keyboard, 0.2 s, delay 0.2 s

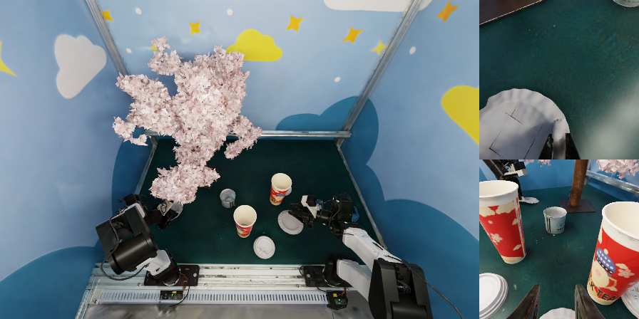R 226 750 353, -89 25 38, 39 -2 92, 31. L -286 848 375, 49 75 45, 71 -4 -70, 9. Camera 888, 1 77 64, 100 -1 0

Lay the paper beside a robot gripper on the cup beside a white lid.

R> d13 r1 s1 e3 x1 L> d18 r3 s17 j1 x5
